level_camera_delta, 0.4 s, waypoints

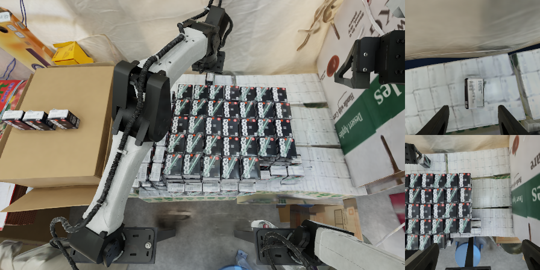R 283 250 230, 1 89 46, 100 0 -3, 94. L 21 521 524, 7 88 47, 98 1 -18, 56. Camera 642, -1 90 43, 100 1 0

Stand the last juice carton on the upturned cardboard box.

R500500500500500500500 L502498502500501499501
